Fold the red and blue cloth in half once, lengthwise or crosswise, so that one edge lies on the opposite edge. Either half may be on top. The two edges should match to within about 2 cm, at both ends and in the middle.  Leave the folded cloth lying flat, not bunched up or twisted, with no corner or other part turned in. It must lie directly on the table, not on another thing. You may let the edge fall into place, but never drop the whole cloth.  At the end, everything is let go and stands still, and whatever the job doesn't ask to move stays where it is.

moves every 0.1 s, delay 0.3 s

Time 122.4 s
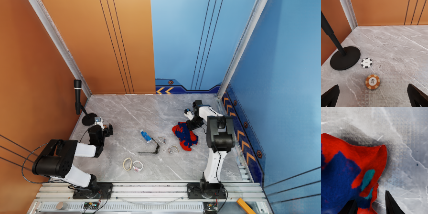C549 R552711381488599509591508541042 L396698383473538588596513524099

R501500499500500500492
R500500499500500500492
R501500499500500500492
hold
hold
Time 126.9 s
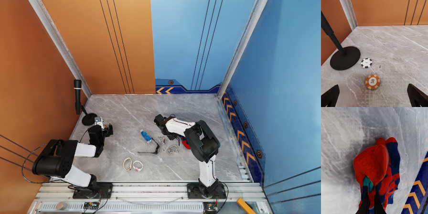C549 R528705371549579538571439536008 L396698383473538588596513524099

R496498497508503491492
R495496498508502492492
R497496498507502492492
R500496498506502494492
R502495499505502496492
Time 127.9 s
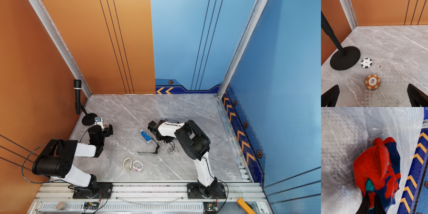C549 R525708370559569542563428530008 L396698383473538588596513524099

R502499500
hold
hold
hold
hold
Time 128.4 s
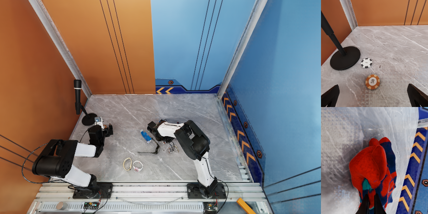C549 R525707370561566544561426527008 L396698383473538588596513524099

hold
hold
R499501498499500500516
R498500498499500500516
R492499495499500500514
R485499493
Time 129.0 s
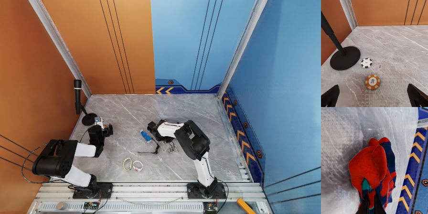C549 R525707370561566544561426527010 L396698383473538588596513524099

R478494491499500502500
R476489490498500505500
R480479490495501511500
R484471490491502516500
R491459493489502522500
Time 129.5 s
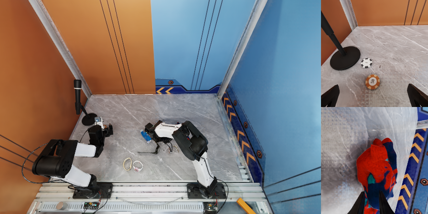C549 R520705368560566545560425528024 L396698383473538588596513524099

R494448496488501526500
R503445500487500528500
R508449501485499528500
R504468498487497520500
R497484494490495513500
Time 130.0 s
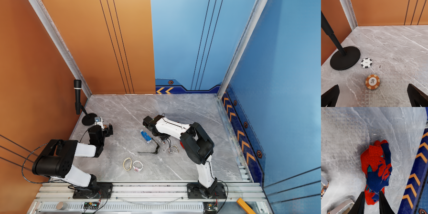C549 R517691367545581538576443531024 L396698383473538588596513524099

R492496492493495507500
R490498494496495505500
R491497497498496505500
R491496499499497505500
R493496499500498504500
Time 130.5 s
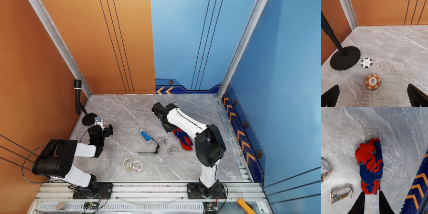C549 R521683367534589528583457534024 L396698383473538588596513524099

R494495501501499504500
R496494502502499503500
R498494502
R499496502
R500498502
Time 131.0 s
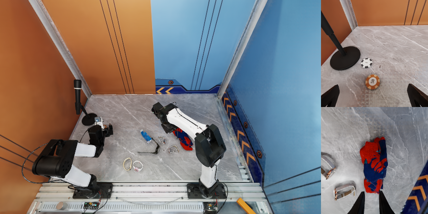C549 R519684366531591527584461538024 L396698383473538588596513524099

hold
hold
hold
hold
hold
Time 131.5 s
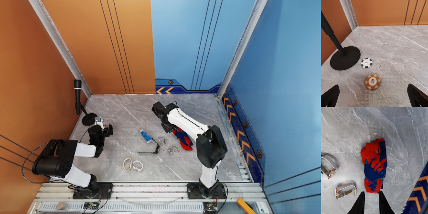C549 R519682367529591528584461538024 L396698383473538588596513524099

hold
hold
hold
hold
hold
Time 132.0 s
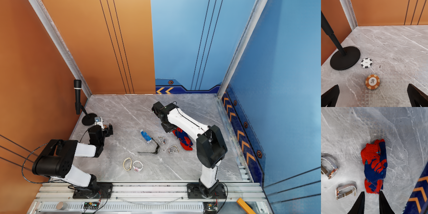C549 R519682367529591529584461538024 L396698383473538588596513524099

hold
hold
hold
hold
hold
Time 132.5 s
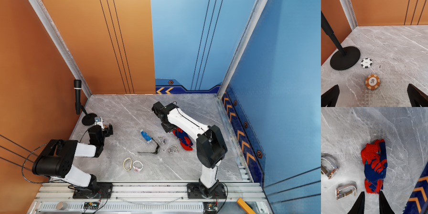C549 R519682367529591529584461538024 L396698383473538588596513524099

hold
hold
hold
hold
hold
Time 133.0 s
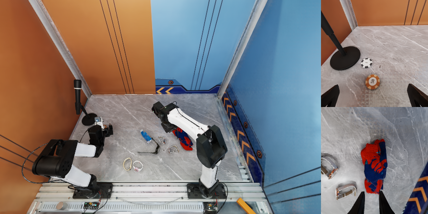C549 R519682367529591529584461538024 L396698383473538588596513524099

done
